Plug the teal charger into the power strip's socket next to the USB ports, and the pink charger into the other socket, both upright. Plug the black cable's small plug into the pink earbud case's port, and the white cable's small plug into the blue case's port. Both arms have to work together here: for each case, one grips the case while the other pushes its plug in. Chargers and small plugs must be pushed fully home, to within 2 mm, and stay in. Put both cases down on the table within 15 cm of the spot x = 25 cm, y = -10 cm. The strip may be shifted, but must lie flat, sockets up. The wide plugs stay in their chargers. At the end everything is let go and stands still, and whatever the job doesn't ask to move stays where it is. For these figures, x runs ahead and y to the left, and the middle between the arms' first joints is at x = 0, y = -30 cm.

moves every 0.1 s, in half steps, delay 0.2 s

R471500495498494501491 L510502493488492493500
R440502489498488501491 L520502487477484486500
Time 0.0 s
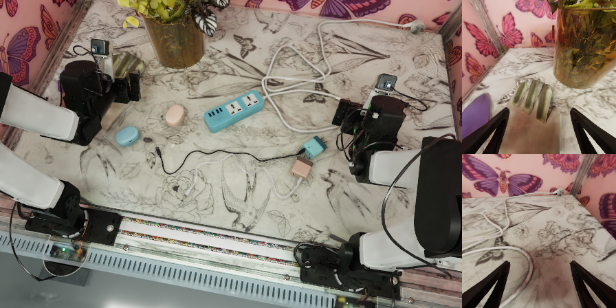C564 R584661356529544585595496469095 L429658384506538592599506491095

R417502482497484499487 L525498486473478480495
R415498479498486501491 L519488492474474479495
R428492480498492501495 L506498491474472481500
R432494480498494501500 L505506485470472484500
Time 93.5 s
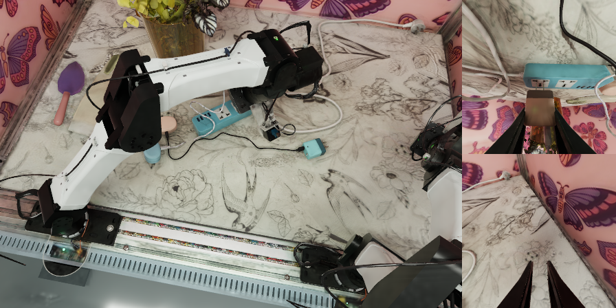C564 R612648326545565561580501440024 L507656361475584549413503451040

L501492502
L503494501
L501496502
hold
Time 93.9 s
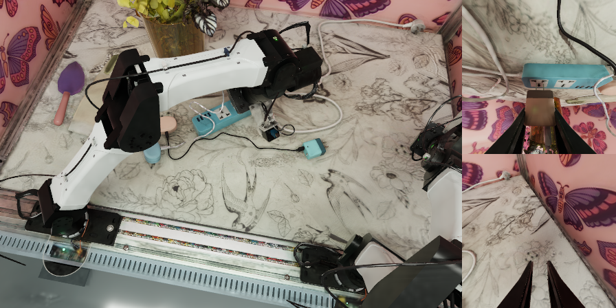C564 R612648326545565561580501440024 L507656361475584549413504451040

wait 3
L500506500
L500508500
L500510500499498503490
L502510499
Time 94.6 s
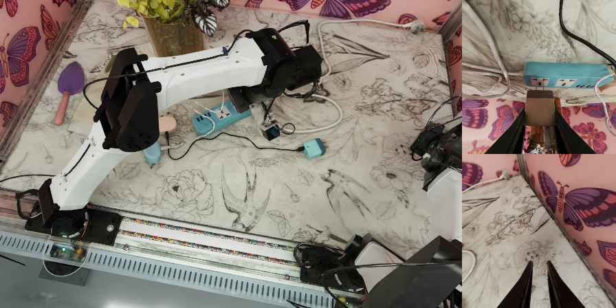C564 R612648326545565561580501440024 L507656361476584549413504450040

L502512499498500504490
L500514500
L500518500
L500520500
L500520500
L502520499
L499520498
L499520498496498505490
L499520498
L499520498
L499516498
L501508497
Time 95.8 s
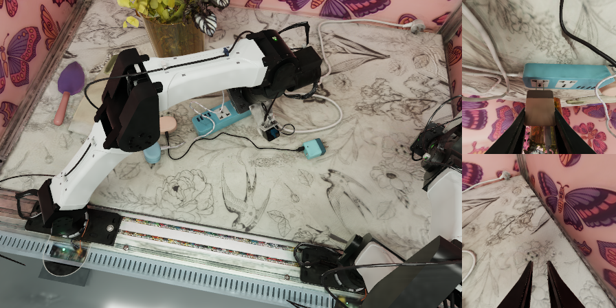C564 R612648326545565561580501440024 L507657362475584549413503450040

L499506498
hold
hold
hold
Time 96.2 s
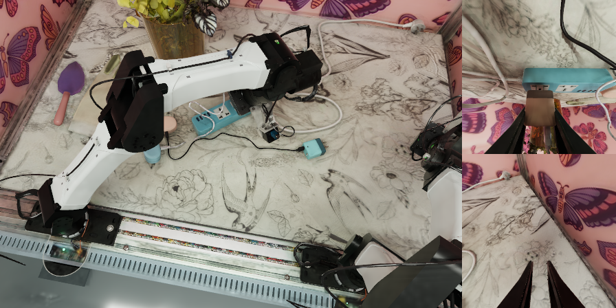C564 R612648326545565561580501440024 L507659362474583548413502450040

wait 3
L500506500
L503512501
L503514501
L503518501
L503518501
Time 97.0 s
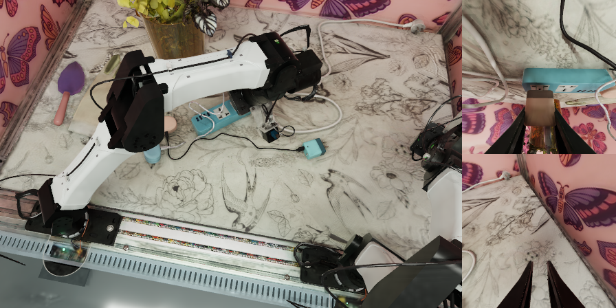C564 R612648326545565561580501440024 L507659362473584548414501450040

L503522501
L503528501
L503532498
L502534496498500501490
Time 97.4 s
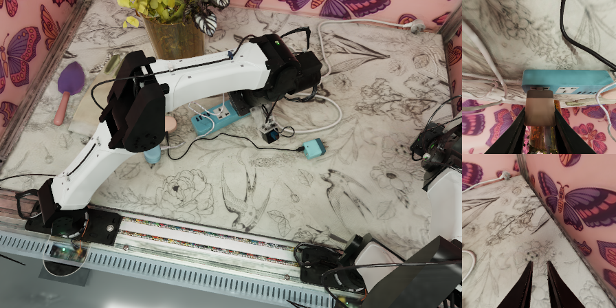C564 R612648326545565561580501440024 L507660362473584548414501450040

L502534496
L501538494494500502490
L502544492492500503490
L501546490492500503490
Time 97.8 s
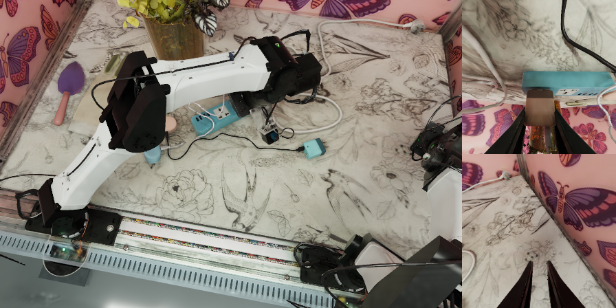C564 R612648326545565561580501440024 L507660362473583548414501450040

L500546493492500503490
L500544493492500503490
L500544493492500503490
L500544493492500503490
L500544493492500503490
L500538493495500503490
L500536493494500502490
L500536493494500502490
L497536492492500503490
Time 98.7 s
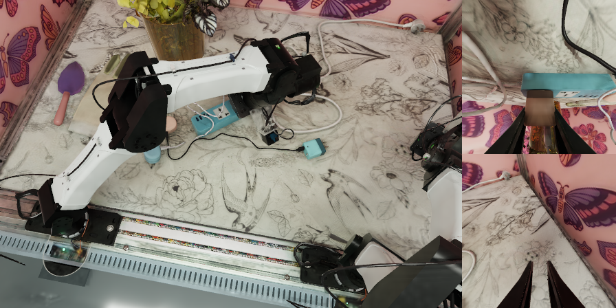C564 R612648326545565561580501440024 L507661361473583548414501450040

L497536492493500504490
L497536492493500504490
L497536492492500503490
L497536492492500503490
L497536492492500503490
L497536492493500504490
L497536492493500504490
L500520496497500502490
L503504501500500500504
L503504501499500498524
L504504502501500497524
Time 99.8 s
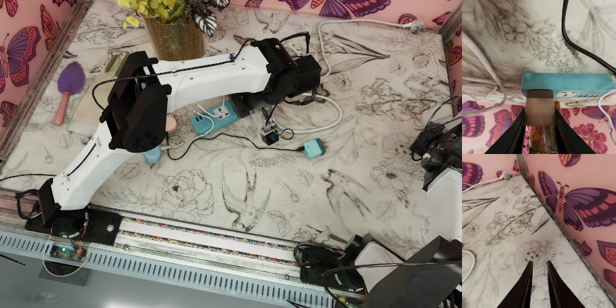C564 R612648326545565561580501440024 L507661361473583548414501450040

L504502502502500499516
L505488504
L506482506505500497500
L506480506507500496500
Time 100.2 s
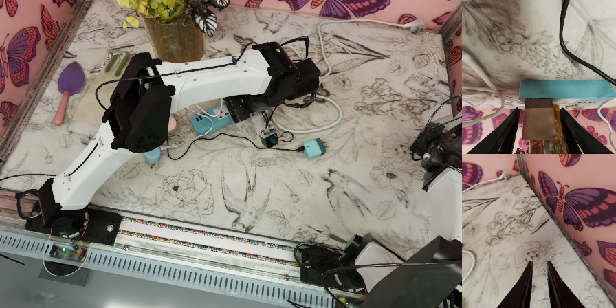C564 R612648326545565561580501440024 L507665361472584546414499449063

L506480506507500496500
L506480506505500497500
L504476507505502497500
L503474505
L500466500
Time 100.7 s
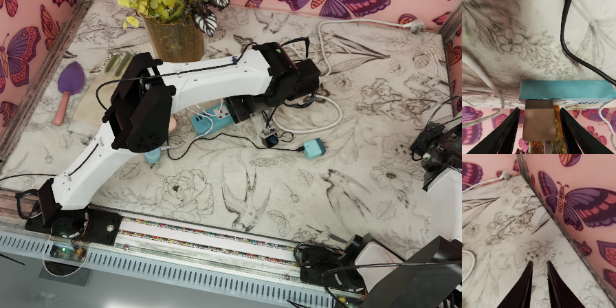C564 R612648326545565561580501440024 L508664361473584546414500449063

L500452500
L501440497
L496442493
L499448477500508504500
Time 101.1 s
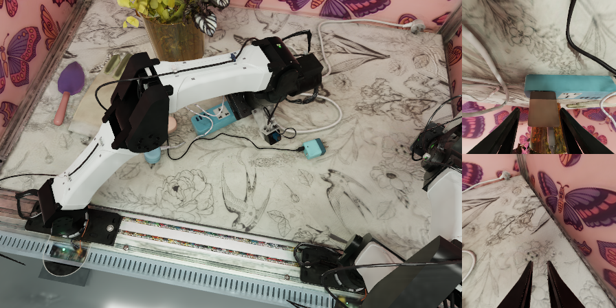C564 R612648326545565561580501440024 L509659362475584548414503449063

L504454459500516507500
L515454445500526507500
L526446430500534504500
L533436426501536497500
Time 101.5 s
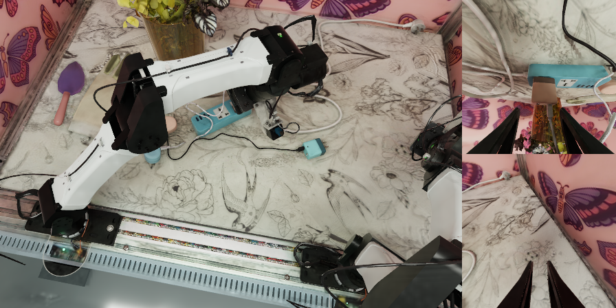C564 R612648326545565561580501440024 L510655359476584548412502453063

L531432427498534494500
L528450448496514483500
L527474464491496472500
L527492475486480464500
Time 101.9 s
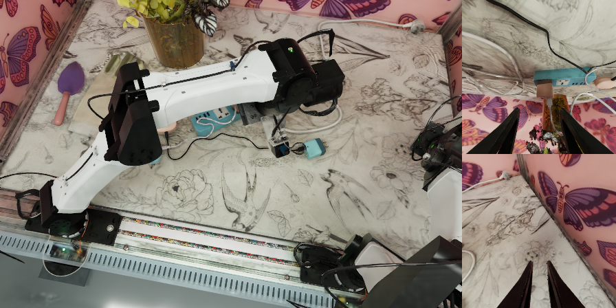C564 R612648326545565561580501440024 L516648347486584552406504467063

L528494484484472458500
L531494485484468453500
L531492485485466450500
L534492483483464449500
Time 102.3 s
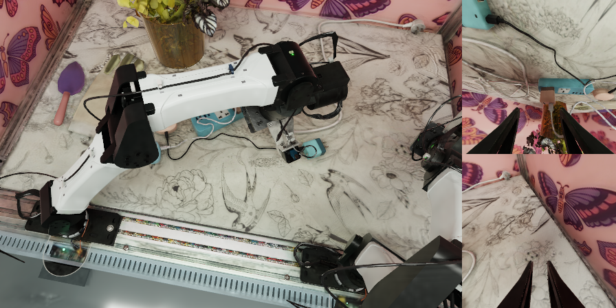C564 R612648326545565561580501440024 L520650345493589544412515455063

L540490484485464448500
L542488484486464445500
L542490484487464447500
L543488486486464445500
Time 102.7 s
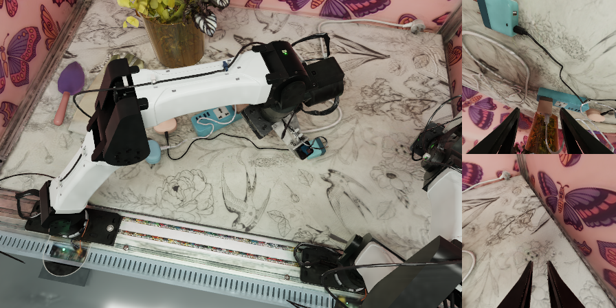C564 R612648326545565561580501440024 L523653342502593538425527439063

L547484488485464443500
L548484490485464443500
L550482489486464442500
L553480490486464442500
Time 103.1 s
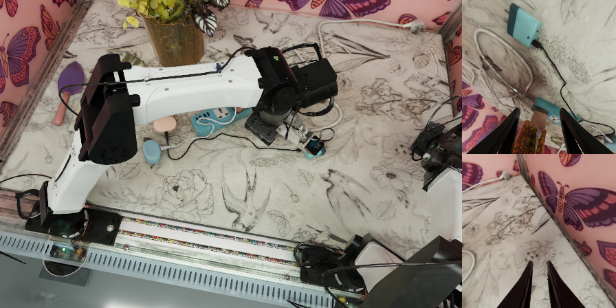C564 R612648326545565561580501440024 L526655341512593534441534427063

L553478490486464442500
L556476490488464441500
L556476490487466439500
L557472489487466439500
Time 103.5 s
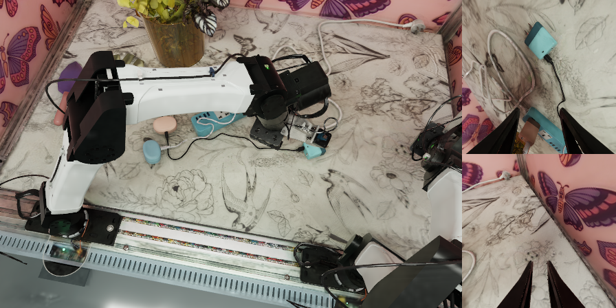C564 R612648326545565561580501440024 L529658340524592532463539416063

L561470487487466439500
L563466488489466438500
L560466490489466438500
L561466487489466438500
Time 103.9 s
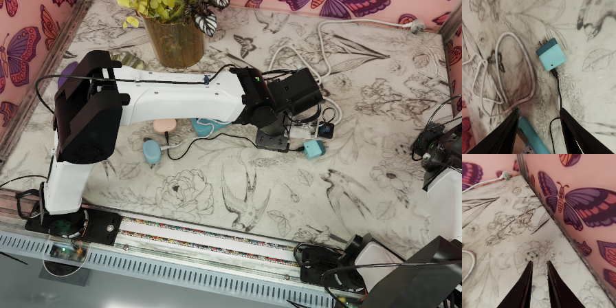C564 R612648326545565561580501440024 L533661339537587533491538408063

L561462487489466438500
L561460487488466437500
L559458488489466436500
L559456488489466436500
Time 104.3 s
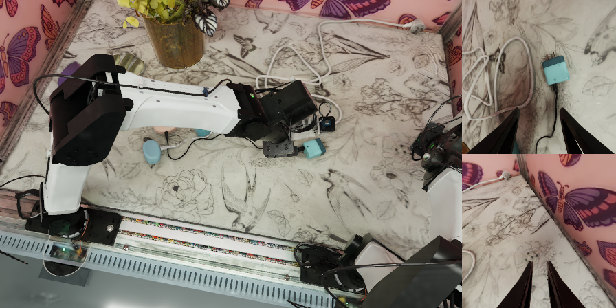C564 R612648326545565561580501440024 L537664337546582534511533406063

L558452491490464437500
L558450494492464436495
L554456496492462436495
L550466496491462439500
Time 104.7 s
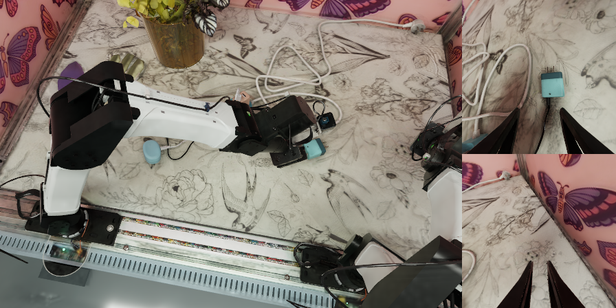C564 R612648326545565561580501440024 L542665335556573538533522408062

L546472497490464444500
L538480499492472455500
L527496501495480467500
L518506502498486475500
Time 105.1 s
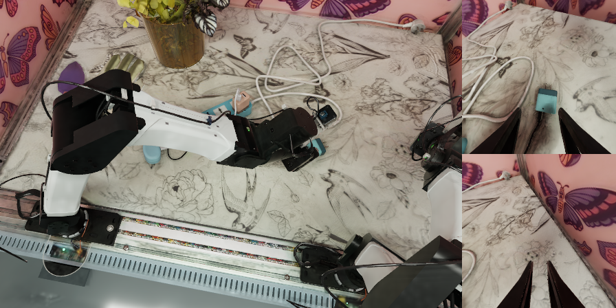C564 R612648326545565561580501440024 L548662334565562545552508415059

L514510500500490481500
L512512497501492483500
L513512494501494483500
L511508495500496486500
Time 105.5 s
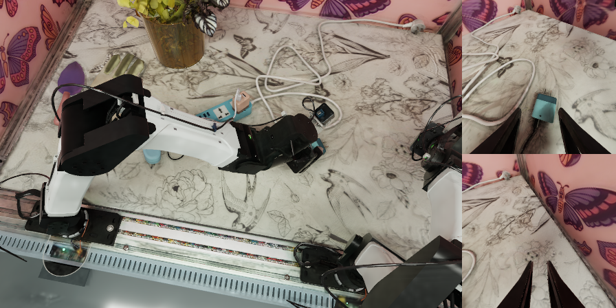C564 R612648326545565561580501440024 L549664335566558548557503418059

L509502496502498489500
L509496496503498491500
L508494497503500491500
L508496495503500491500
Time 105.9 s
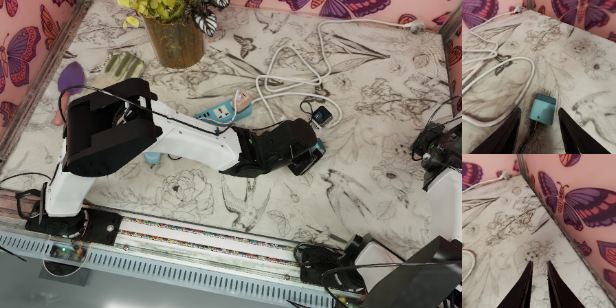C564 R612648326545565561580501440024 L550665334566557549559501419059

L508496495503500491500
L507498496503500493500
L505500497
hold
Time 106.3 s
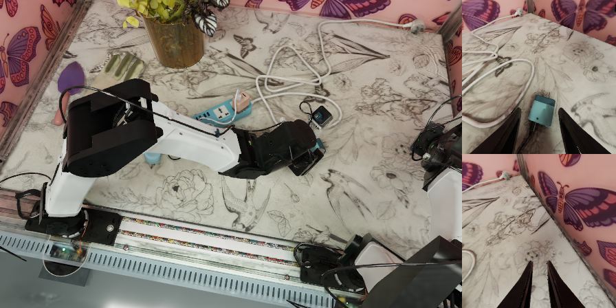C564 R612648326545565561580501440024 L550665334568555549559500419059

hold
hold
hold
hold
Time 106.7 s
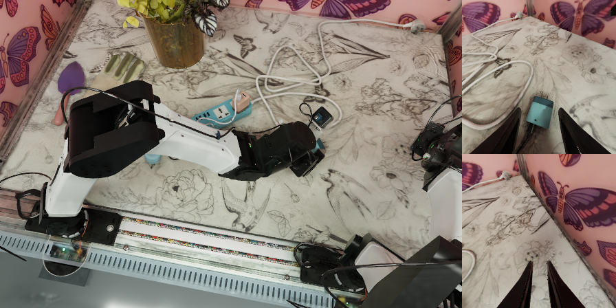C564 R612648326545565561580501440024 L551664334569553550559499419059

hold
L498506501501516502500
L497512499501532502500
L500516496501546502500
L504510500502554499500
L512512497501544494500
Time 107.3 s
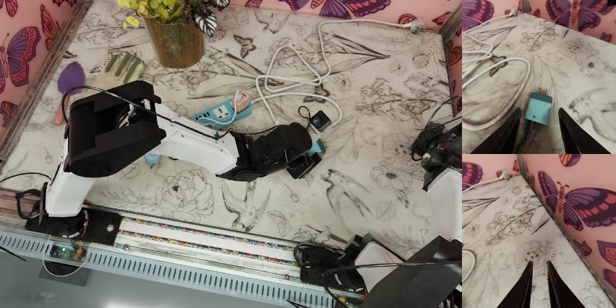C564 R612648326545565561580501440024 L549669333571556543551500414059

L515520490503534493500
L515526483501524494500
L510524486501516497500
L511508491502512496500
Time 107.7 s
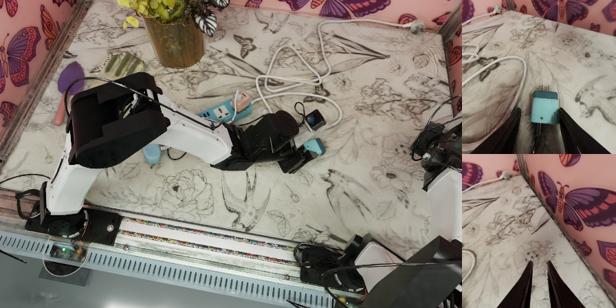C564 R612648326545565561580501440024 L549673334577555532538500408059

L508500495502508496500
L507500496501508497493
L504500495499506498493
L502500496499506498500
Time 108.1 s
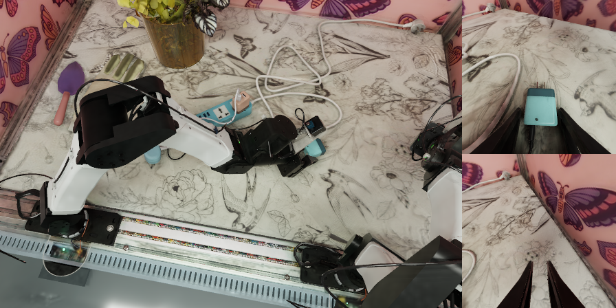C564 R612648326545565561580501440024 L550674334579554531536500407056

L502500496
L502500496
hold
L500498500500504500460
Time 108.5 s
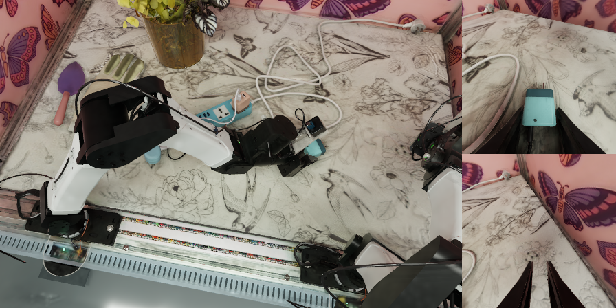C564 R612648326545565561580501440024 L551674333579553529534500406052

L498498501500502500460
L498498501501500502461
L499496503501500502460
L491474501501500502460
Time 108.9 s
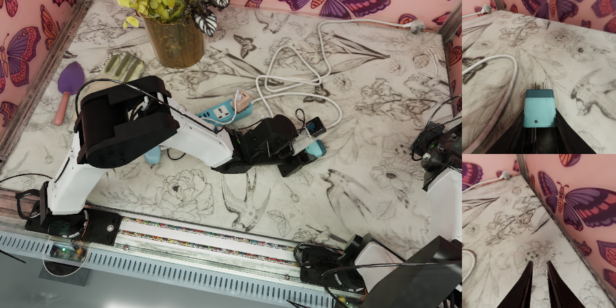C564 R612648326545565561580501440024 L551674333580553528533499406040

L484450498
L469436501503506512490
L458422506510512522490
L458420513516520528490
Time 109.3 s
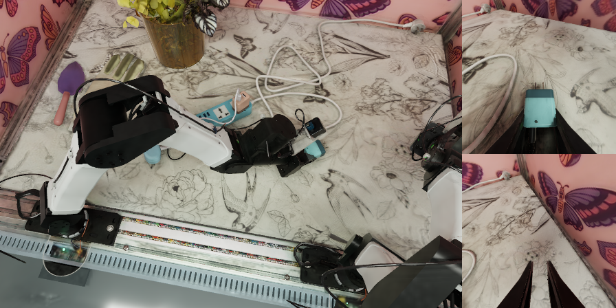C564 R612648326545565561580501440024 L549674332578556527532500405040

L459430514518524531490
L461444513518528536490
L460452509518532539490
L457452507519532540490
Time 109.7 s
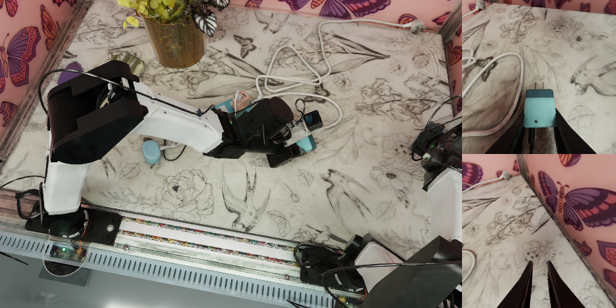C564 R612648326545565561580501440024 L542668335571567523522511403040

L455446508519534540490
L453442509521534539490
L452442510521534539490
L449442509519532540490
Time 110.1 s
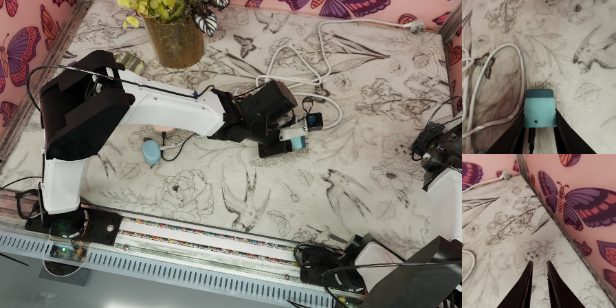C564 R612648326545565561580501440024 L536667337558579518503521402040

L447442510520532542490
L444446513520530542490
L439454513521530544490
L435466514520530546490
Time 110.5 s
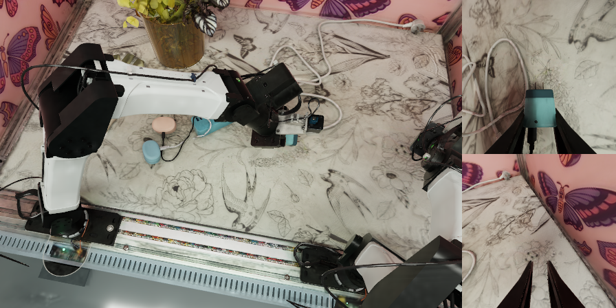C564 R612648326545565561580501440024 L532662339546587517482528406040

L433470515520530549490
L434476516521530551490
L432482516519530552490
L428484513519528555490
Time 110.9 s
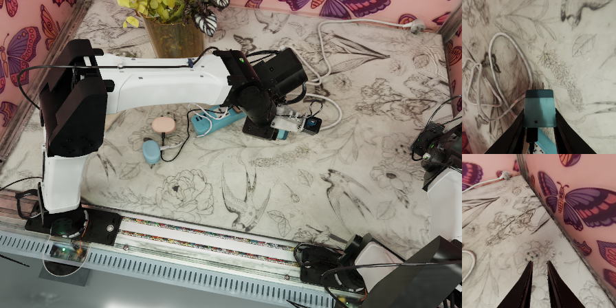C564 R612648326545565561580501440024 L526658341532593520463531413040

L428480513519528555490
L429476515520528554490
L429474515520530554490
L428474513520530554490
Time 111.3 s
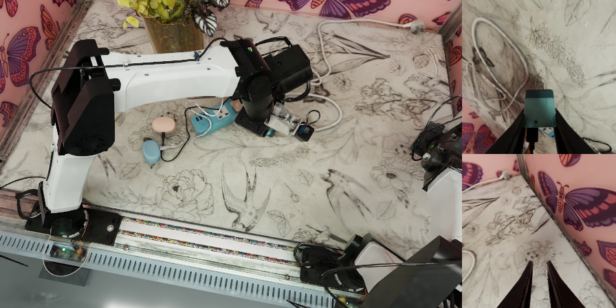C564 R612648326545565561580501440024 L518657344513596526442528423040

L429472512519530555490
L429470512519530555490
L430468514520530554490
L429466512521530555490
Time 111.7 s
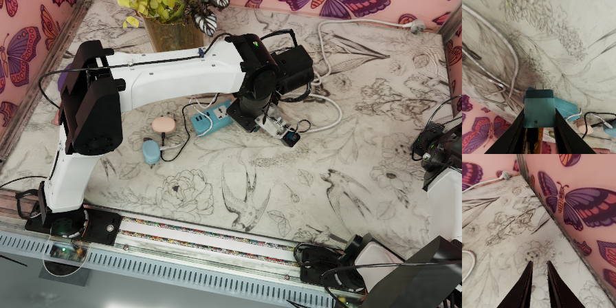C564 R612648326545565561580501440024 L512656347498595532429521433040

L431464511521532555490
L434472524519526547490
L439478530516522540490
L446486528512516533490
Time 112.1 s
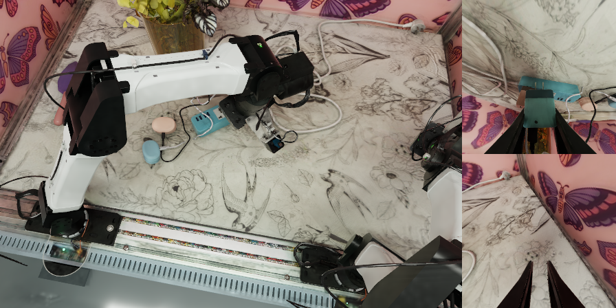C564 R612648326545565561580501440024 L505654349485590541417512446040

L451490527509510525490
L460488526508504516490
L465490523506502513490
L470488520505502508490
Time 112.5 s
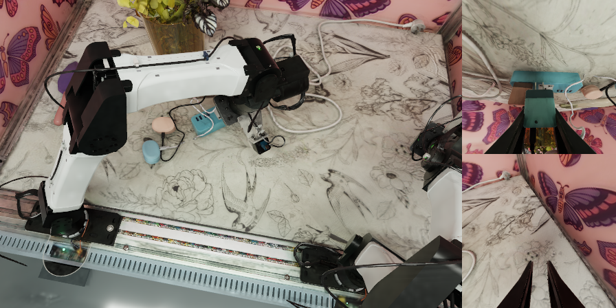C564 R612648326545565561580501440024 L501656353479587545413505452040

L475482514504502507490
L478484510506500506490
L480486506507500503490
L480492506507498503490
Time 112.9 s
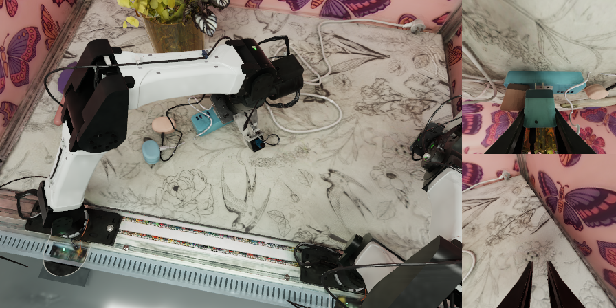C564 R612648326545565561580501440024 L500657355479586546412504453040

L479492504505498504490
L479490501
L478490500
L477490498
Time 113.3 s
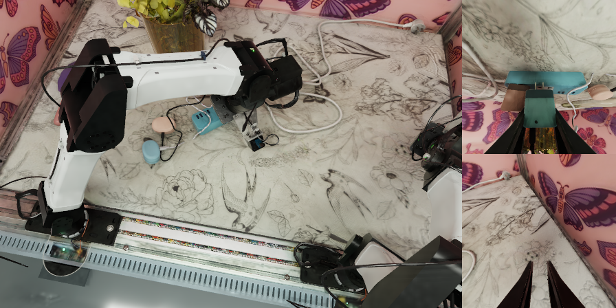C564 R612648326545565561580501440024 L500658356480585549412506453040

L476490496500498507490
L476490496500498507490
L479490497
L482488498
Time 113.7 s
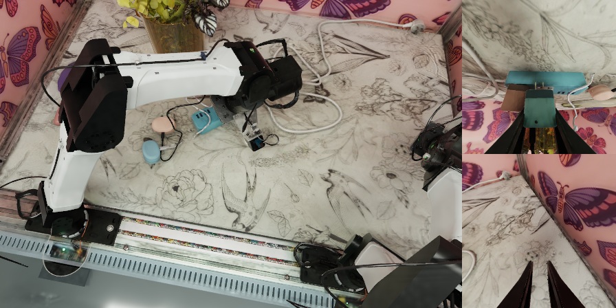C564 R612648326545565561580501440024 L499658356480585549412506453040

L490484499
L496482498
L500482500
L501482502
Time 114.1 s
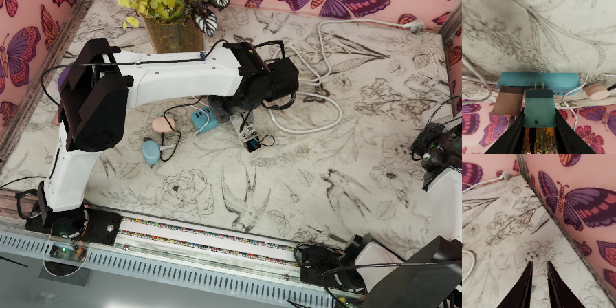C564 R612648326545565561580501440024 L497659356476585547412502452040

L504484502
L507488503
L507494503
L506498501
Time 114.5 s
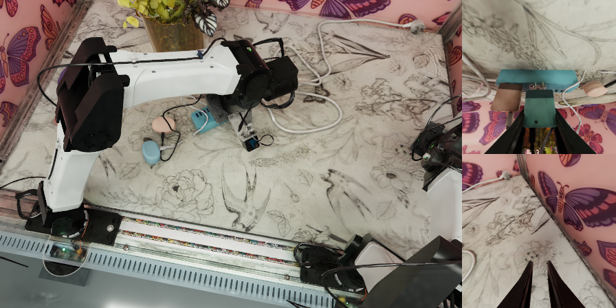C564 R612648326545565561580501440024 L496657356477585548412503452040

L506498501
L506500501
L506500501
L504500500
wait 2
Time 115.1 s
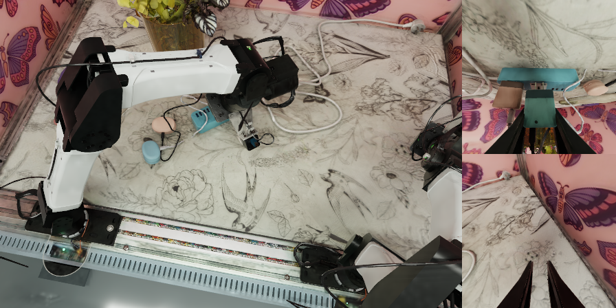C564 R612648326545565561580501440024 L496656356477584548412503452040

L500500507
L499498513
L499498513501502502490
L496498517
L494500520500502504490
L494504520
L496506519499502506490
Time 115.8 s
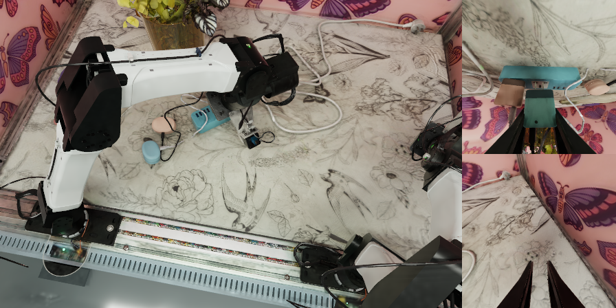C564 R612648326545565561580501440024 L497656357477584549412504452040

L494512513500502507490
L494514509498502508490
L493516507498502508490
L493518507498502508490
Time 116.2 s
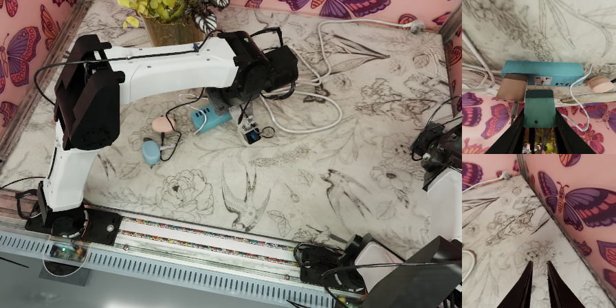C564 R612648326545565561580501440024 L497654359478584550412506452040

L494518506498502508490
L493518507498502508490
L493518504497502507490
L495516503497500507490
L497514502
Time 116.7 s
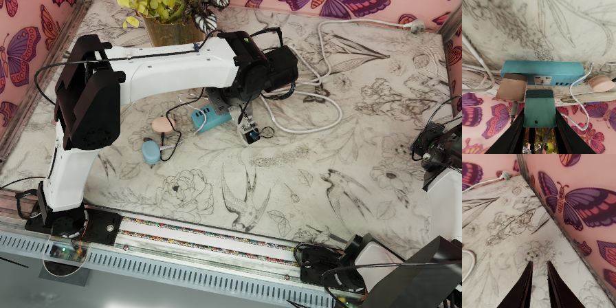C564 R612648326545565561580501440024 L496655359477584550412504453040

L499510498
L499504498
hold
hold
